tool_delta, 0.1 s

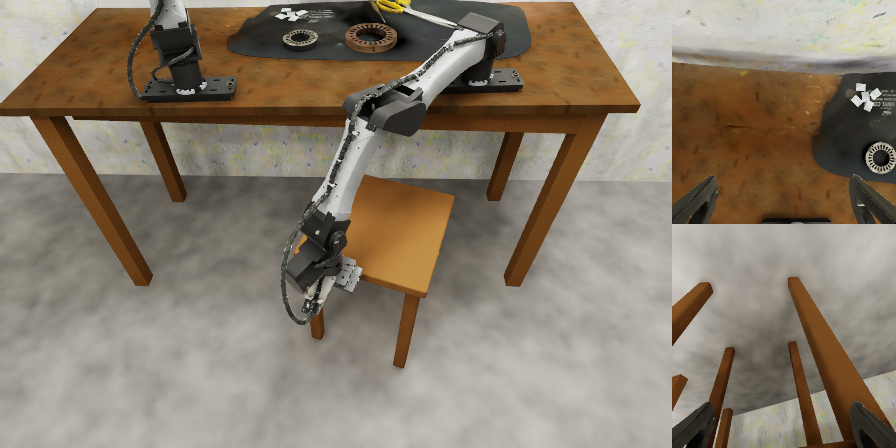R -31 862 599, -1 97 25, -92 -11 38, 93. L -379 227 1146, 1 89 46, 100 -3 4, 93. Camera 539, -2 75 67, 100 2 0

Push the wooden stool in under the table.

R441515523512483513501 L500500500500500500501
